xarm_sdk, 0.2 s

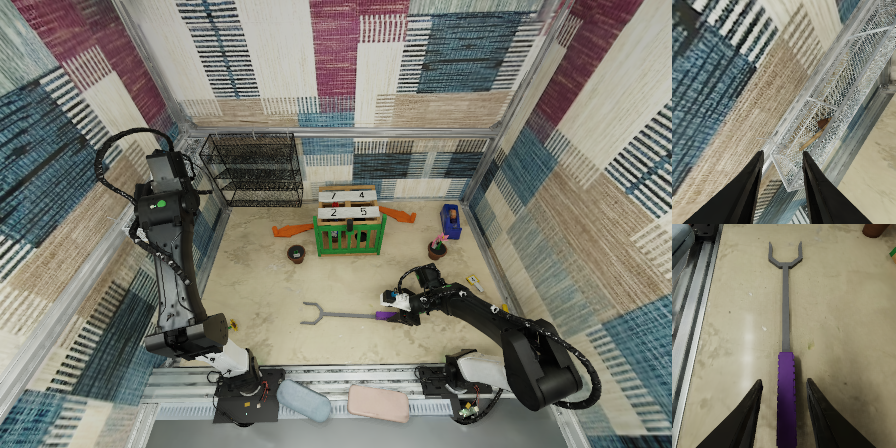R 186 -132 54, 4 69 -72, 100 -7 -2, 46. L 331 507 454, 40 84 -37, 52 -54 -66, 39. Camera -124 30 897, 64 1 -77, -1 -100 -2
right.set_servo_cartesian([186.2, -131.6, 54.3, -178.4, -43.8, 84.6])
right.set_gripper_position(418)
left.set_servo_cartesian([330.6, 507.2, 453.5, -119.5, -40.9, -5.1])
left.set_gripper_position(360)

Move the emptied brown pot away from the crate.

right.set_servo_cartesian([186.2, -131.6, 54.3, -178.3, -43.8, 84.6])
right.set_gripper_position(423)
left.set_servo_cartesian([327.9, 505.4, 453.5, -119.9, -40.9, -4.5])
left.set_gripper_position(369)
